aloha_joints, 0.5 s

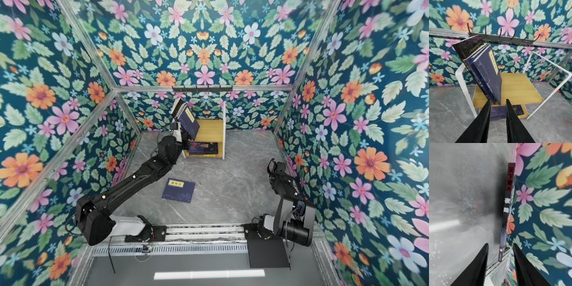R joints -20 74 34 -30 35 -32, 196 -481 71, 6 -64 -76, 9 -76 65, 41. L joints -37 76 66 3 -24 -11, 396 101 344, 97 -20 -16, -18 -98 11, 26. Camera -120 -48 891, 64 -1 -77, -2 -100 0
[-0.643, 1.333, 1.146, 0.048, -0.425, -0.196, 0.27, -0.350, 1.290, 0.593, -0.518, 0.615, -0.562, 0.43]

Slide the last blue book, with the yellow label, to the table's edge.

[-0.610, 1.111, 0.912, 0.004, -0.183, 0.020, 0.41, -0.240, 1.294, 0.484, -0.348, 0.826, -0.474, 0.58]
